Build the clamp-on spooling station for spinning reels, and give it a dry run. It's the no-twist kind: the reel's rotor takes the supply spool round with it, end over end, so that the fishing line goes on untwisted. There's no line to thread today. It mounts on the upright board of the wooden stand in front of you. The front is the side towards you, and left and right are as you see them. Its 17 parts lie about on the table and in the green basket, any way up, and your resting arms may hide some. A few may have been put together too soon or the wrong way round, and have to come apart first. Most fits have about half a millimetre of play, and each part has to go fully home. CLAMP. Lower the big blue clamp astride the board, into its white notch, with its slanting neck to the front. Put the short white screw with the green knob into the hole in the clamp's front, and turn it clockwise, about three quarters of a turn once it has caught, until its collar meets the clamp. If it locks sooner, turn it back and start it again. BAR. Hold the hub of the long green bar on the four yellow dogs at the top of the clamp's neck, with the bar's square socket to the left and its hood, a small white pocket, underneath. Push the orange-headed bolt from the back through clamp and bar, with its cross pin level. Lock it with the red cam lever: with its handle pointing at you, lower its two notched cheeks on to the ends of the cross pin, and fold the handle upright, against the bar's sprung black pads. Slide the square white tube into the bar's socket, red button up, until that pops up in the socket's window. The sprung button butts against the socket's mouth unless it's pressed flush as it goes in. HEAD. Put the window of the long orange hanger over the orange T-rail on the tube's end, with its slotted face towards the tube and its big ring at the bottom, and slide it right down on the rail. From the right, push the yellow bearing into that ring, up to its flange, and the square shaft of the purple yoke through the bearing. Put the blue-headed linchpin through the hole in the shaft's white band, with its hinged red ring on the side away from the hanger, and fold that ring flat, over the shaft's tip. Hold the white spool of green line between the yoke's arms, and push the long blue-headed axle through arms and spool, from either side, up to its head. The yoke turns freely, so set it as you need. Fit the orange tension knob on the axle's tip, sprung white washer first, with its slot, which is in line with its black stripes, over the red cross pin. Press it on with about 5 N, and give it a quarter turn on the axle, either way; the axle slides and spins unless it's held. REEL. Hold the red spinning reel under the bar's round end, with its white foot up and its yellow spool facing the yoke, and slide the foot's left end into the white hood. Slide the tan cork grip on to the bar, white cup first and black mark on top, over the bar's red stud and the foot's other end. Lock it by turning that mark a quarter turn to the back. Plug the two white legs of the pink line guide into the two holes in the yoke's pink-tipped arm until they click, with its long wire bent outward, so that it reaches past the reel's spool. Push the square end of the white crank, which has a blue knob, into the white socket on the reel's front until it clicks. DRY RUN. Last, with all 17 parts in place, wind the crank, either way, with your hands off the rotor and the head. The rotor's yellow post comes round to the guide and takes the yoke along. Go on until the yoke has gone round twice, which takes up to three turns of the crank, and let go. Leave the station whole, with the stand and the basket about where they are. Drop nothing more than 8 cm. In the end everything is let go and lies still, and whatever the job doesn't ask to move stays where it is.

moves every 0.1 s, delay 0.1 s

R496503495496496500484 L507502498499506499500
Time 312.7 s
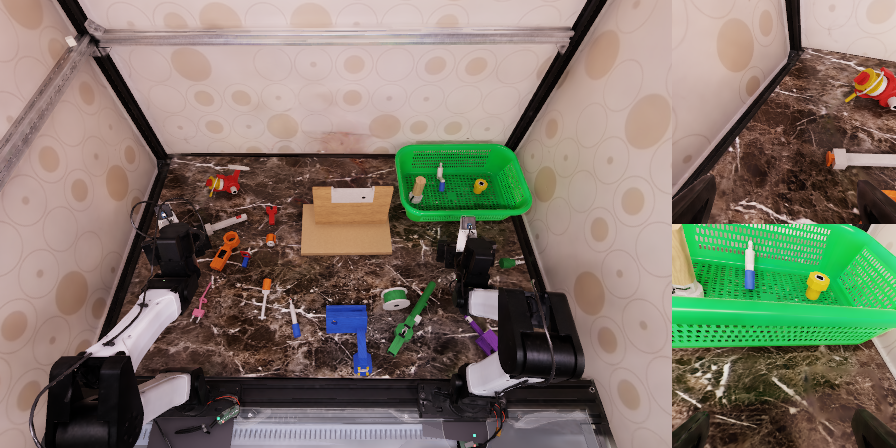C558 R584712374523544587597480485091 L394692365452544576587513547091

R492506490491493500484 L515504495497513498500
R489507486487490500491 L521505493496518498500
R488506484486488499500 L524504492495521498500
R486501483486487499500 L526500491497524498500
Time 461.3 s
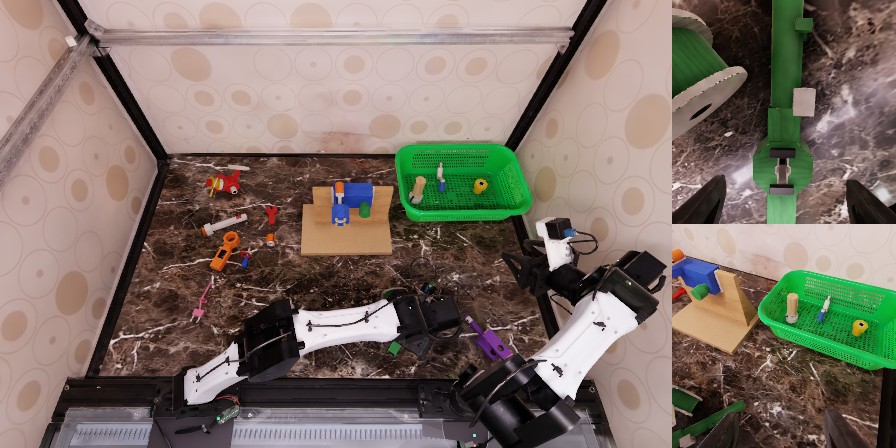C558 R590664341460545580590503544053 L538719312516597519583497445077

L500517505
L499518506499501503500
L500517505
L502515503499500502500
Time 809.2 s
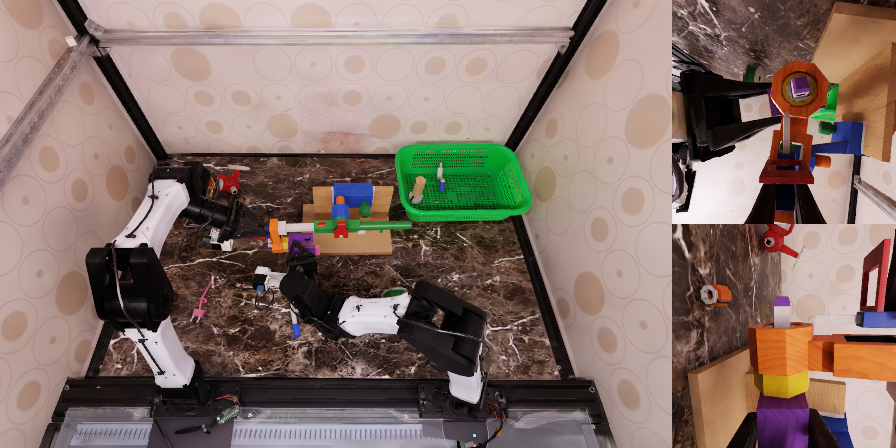C558 R471696357472526592503404528028 L454681359586551495498513599011

R495495498510499502500
R495495498510499502500
R495495498510499502500
R495495497510499503500
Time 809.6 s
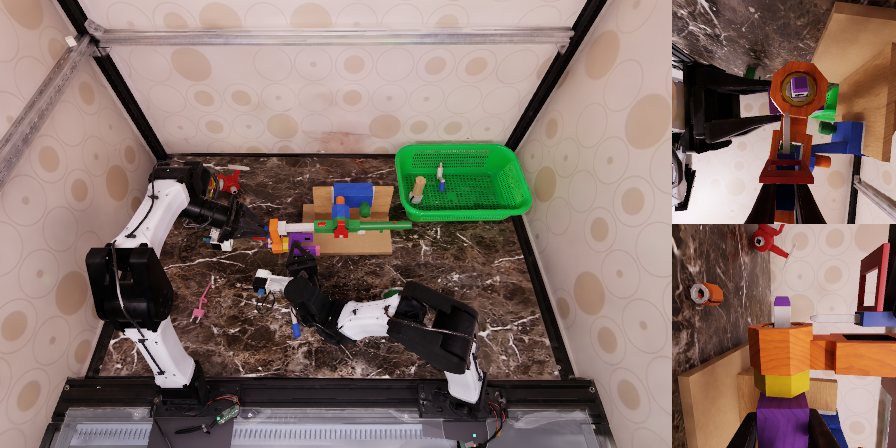C558 R471696357472518594503402519028 L454681359586551495498513599011

R495495497510499503500
R496495497510499502500
R496500497508499501500
R497504496506499499500
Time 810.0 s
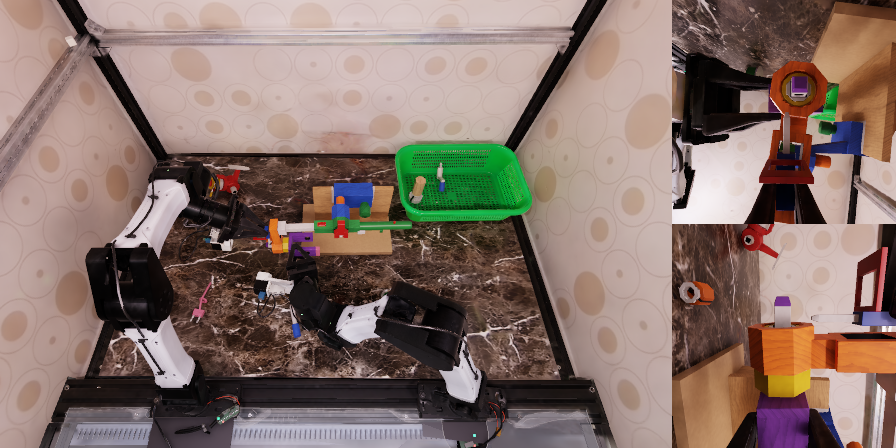C558 R471696356472510596503401511028 L454681359586551495498513599011

R497507496504499499500
R499507498502500499500
R501507500
R501503503500501499500
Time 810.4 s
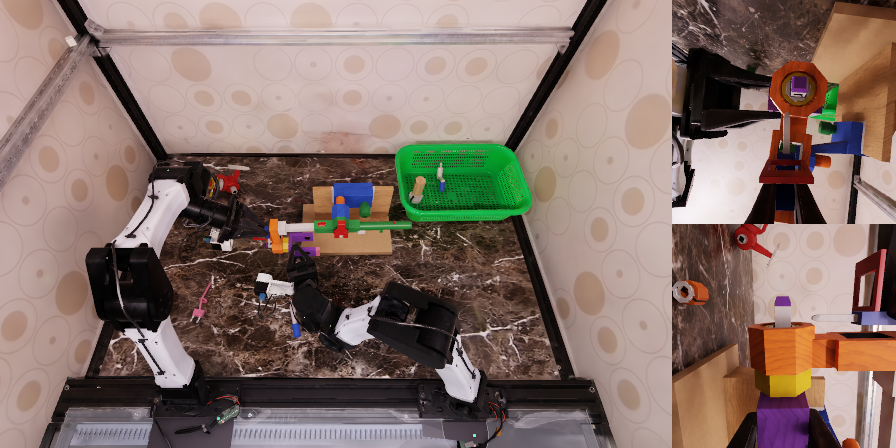C558 R471697356472506596503400507028 L454681359586551495498513599011

R500499506501501501500
R499500505
R498500503
R498500503
R498500503
R498500503
R498500504
R498499503
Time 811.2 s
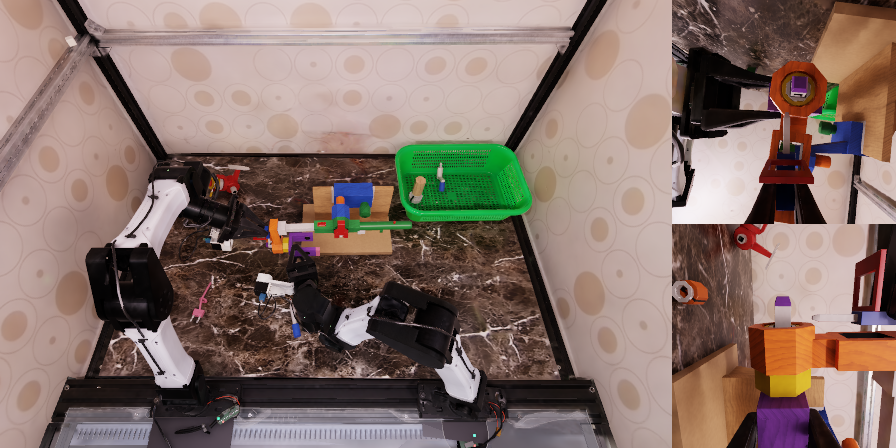C558 R471697356472505596503400506028 L454681359586551495498513599011

R498499503
R498499502
R498499502
hold
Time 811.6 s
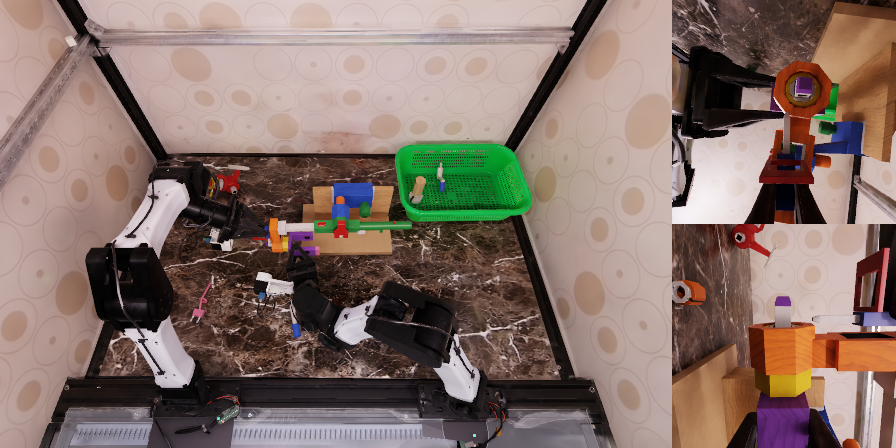C558 R471697357473505596503400506028 L454681359586551495498513599011

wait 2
L499502502501500500491
L499504505503499500491
L499506507504499500491
L499506506503499500491
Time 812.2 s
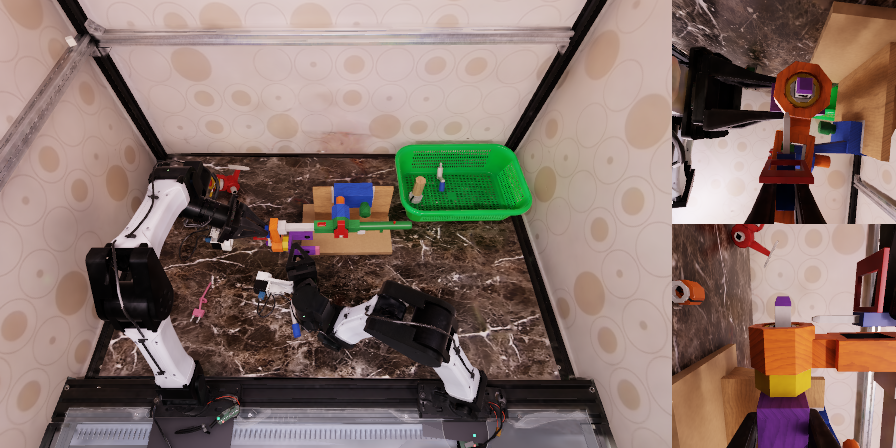C558 R471697357473505596503400506028 L454681360586551496498511599011

L499508503502499500491
L500510501501499500491
L500509500
L500505500
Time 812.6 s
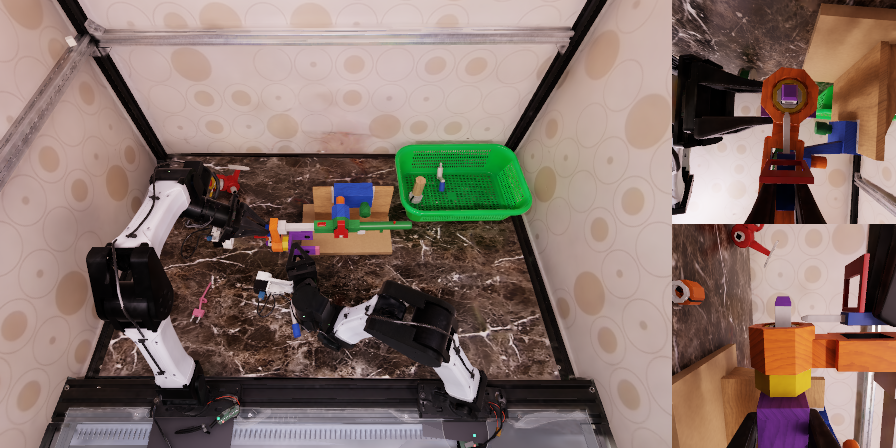C558 R471697357473505596503400506028 L454683361586551498498508600011

L499502500
L500502499
L499502499
L500502499
L500502498
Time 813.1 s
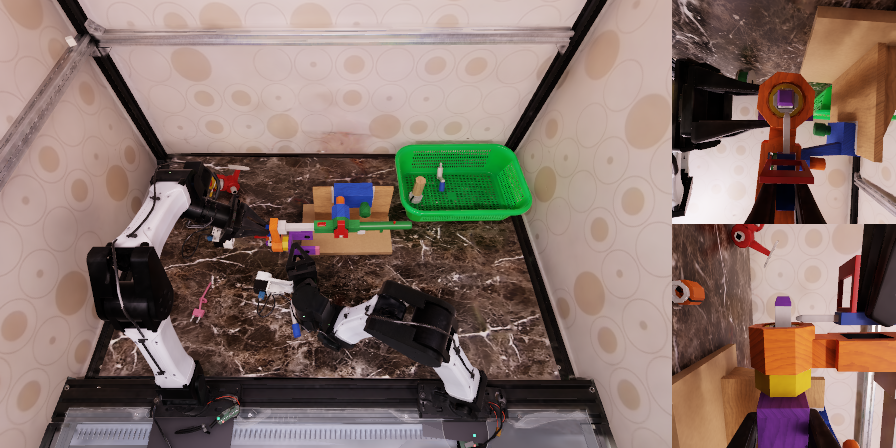C558 R471697357473505596503400506028 L454683362586551498498507600011

hold
hold
L500497500
L499497500
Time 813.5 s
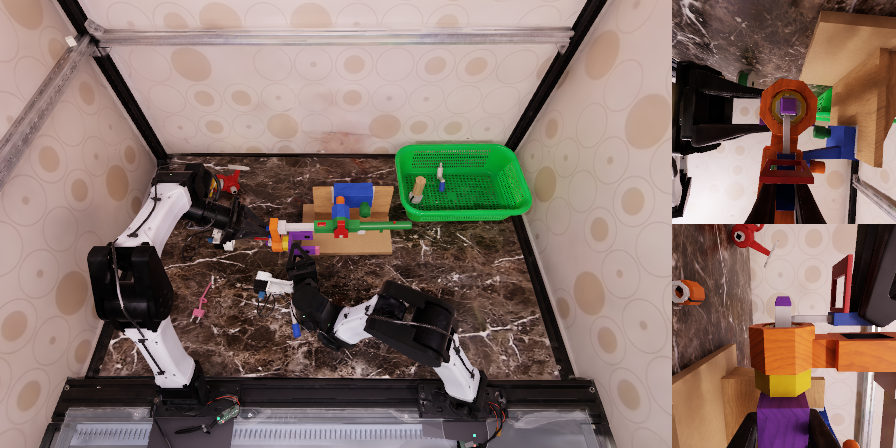C558 R471697358473505596503400506028 L454684362586551498497509600011

L500497500
L500497499
L500497499
L500497500
L500497500
L500498500
hold
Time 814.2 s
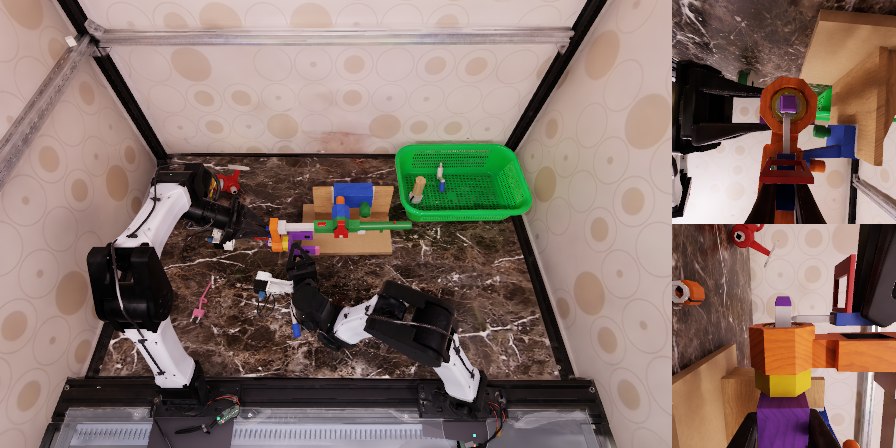C558 R471697358473505596503400506028 L454684361586551498497508600011

hold
L499501500
L498503501501500500491
L499503501
L499504500
L499504500
L499503500
L499503501
L499503501
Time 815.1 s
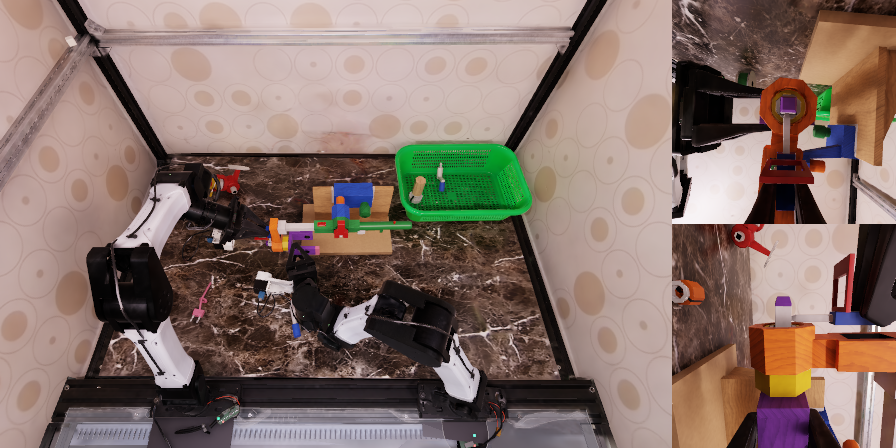C558 R471697358473505596503400506028 L454684361586551498497508600011

L499503500
L499502500
hold
hold
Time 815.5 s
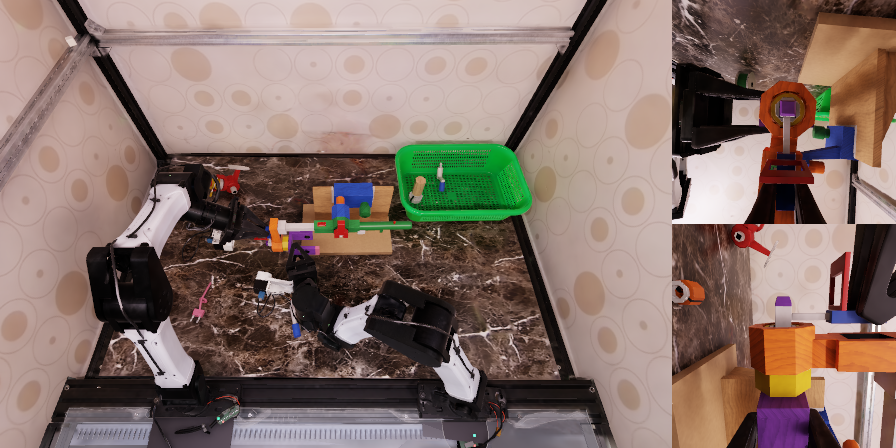C558 R471697358473505596503400506028 L454685361586551499497508600011

hold
L500503501501500501507
L500506501
L500509501
L500509502501500502500
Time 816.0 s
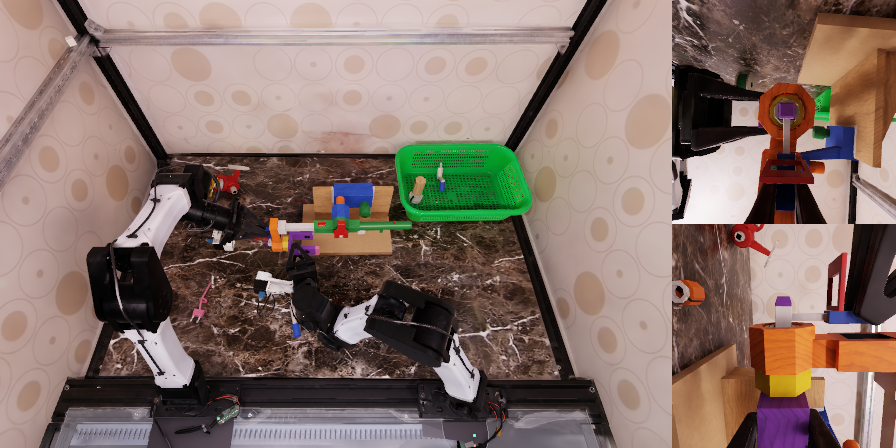C558 R471697358473505596503400506028 L454685362586551499497507600011

L500509502
L500510502
L500512502500500503500
L500512501
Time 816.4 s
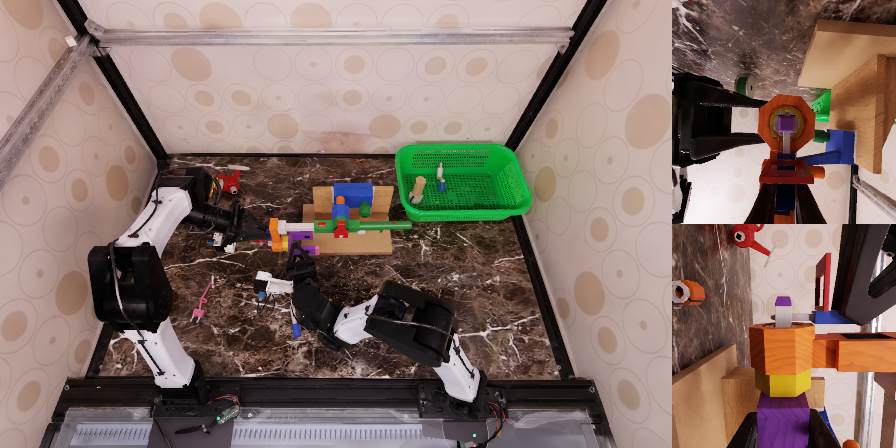C558 R471697358473505596503400506028 L454687361586551499497507600011

L500513501
L501513501
L501513500499500503500
L501513499498500503500
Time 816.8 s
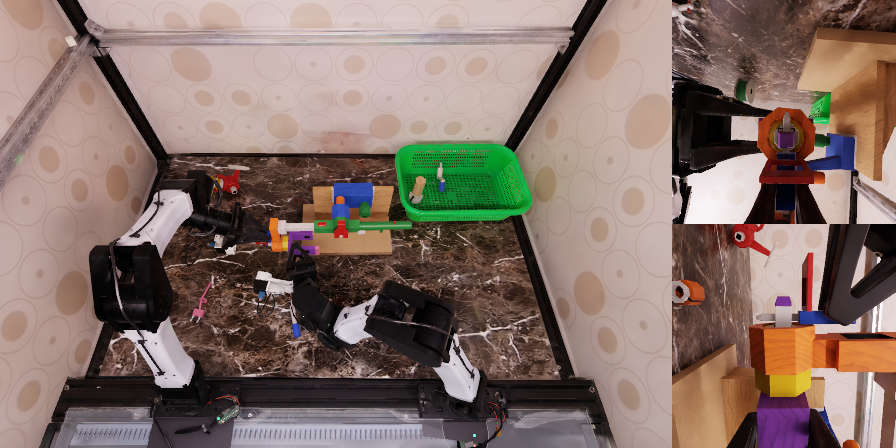C558 R471697358473505596503400506028 L454690361586551499497507600011

L501512499497500503500
L500511499497500503500
L500510499497500503500
L500511499497500504500
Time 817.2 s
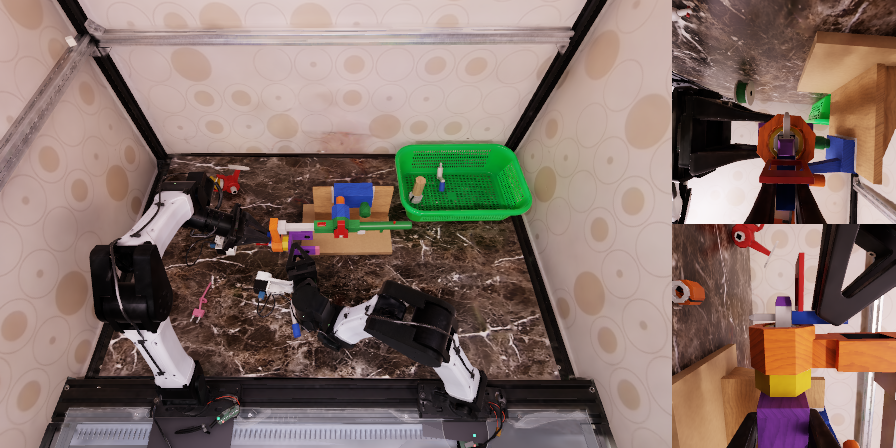C558 R471697358473505596503400506028 L454691361586551499497506600011

L500512498497500504500
L499512498496500504500
L499512499496500504500
L498511499497500504500
L497509499498500504500
L497509499498500504500
L498509499498500504500
L498509499498500504500
L498509499498500504500
L498509499498500504500
L498509499498500504500
L498509499498500504500
L498508499498500504500
L498508499498500503500
L500500500500500500500
hold
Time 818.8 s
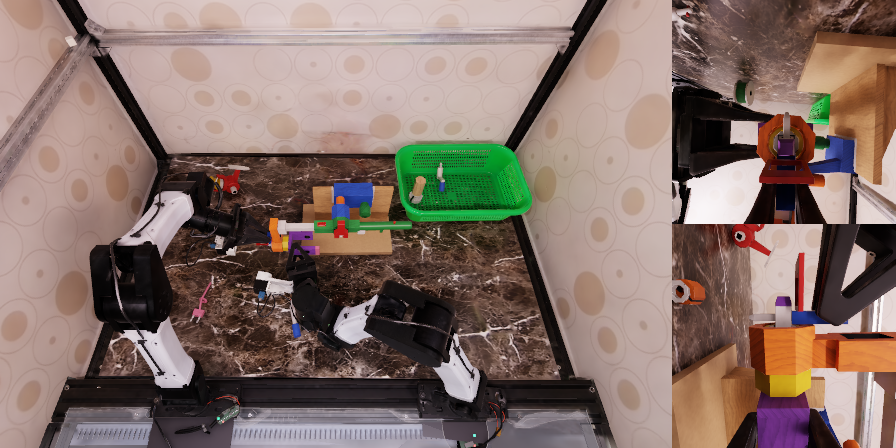C558 R471697358473505596503400506028 L454691361586551499497507600011

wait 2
L502494500501500498490
L504487501502500495490
L504487501502500495537
L503487500502500495537
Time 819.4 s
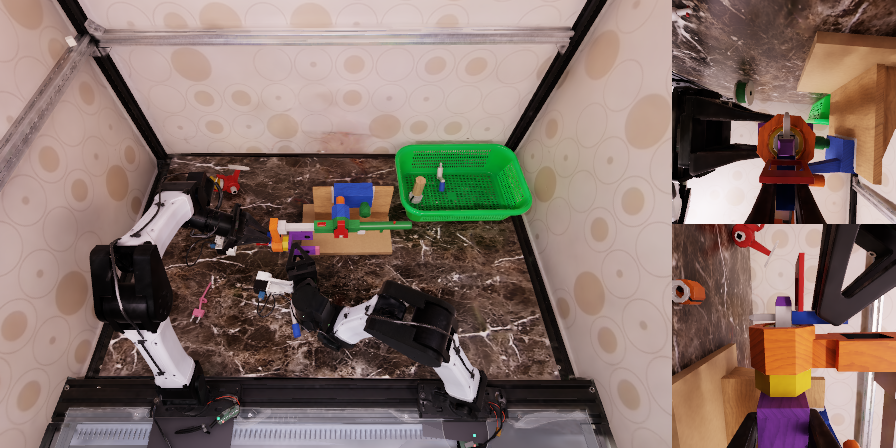C558 R471697358473505596503400506028 L454691361586551499497507600016

L502487497501501495526
L503485494500502495500
L497480496501501494500
L491474499502500494500
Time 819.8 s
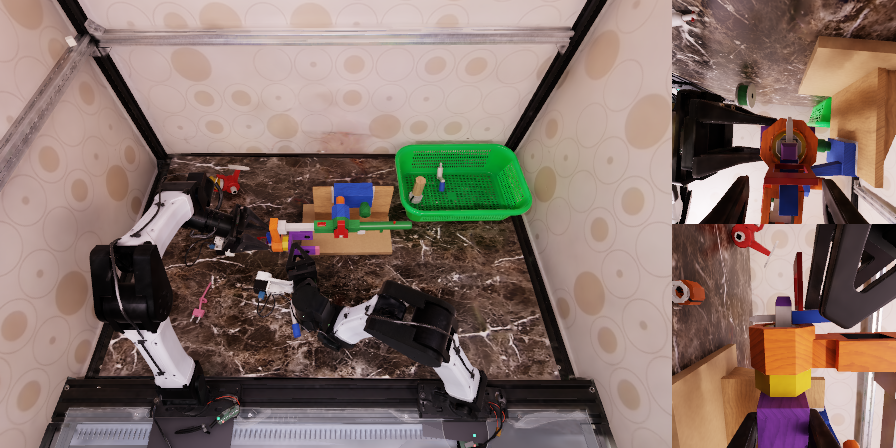C558 R471697358473505596503400506028 L453691360585552498498507600046

L487471504504499494500
L488472506504499494500
L493477504503500494500
L496485501501501495500
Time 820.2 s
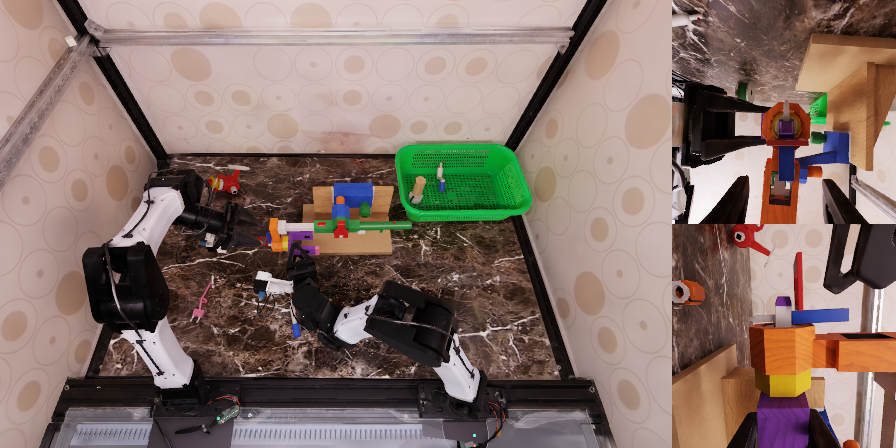C558 R471697358473505596503400506028 L449687361585552501496505600046

L497491501500501496500
L497495501499500497500
L497496502498500497500
L496496502499500497500
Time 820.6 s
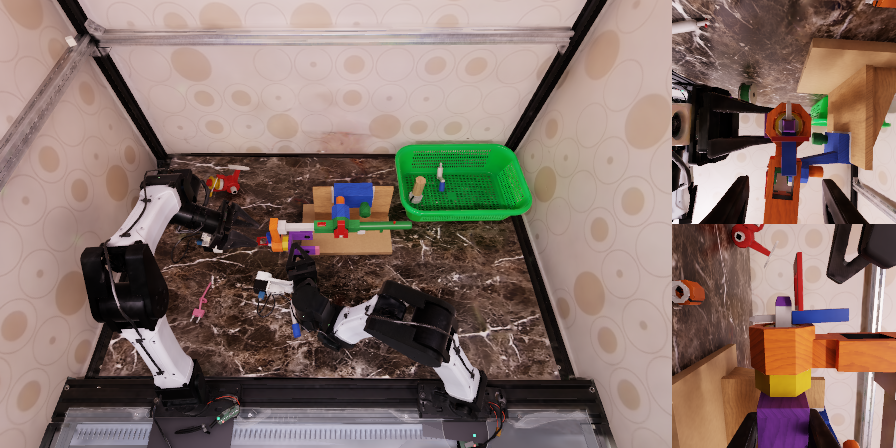C558 R471697358473505596503400506028 L447687360584554499497506600046

L498495503499500496500
L500492503500499495500
L502490503500499494500
L502489504501499494500
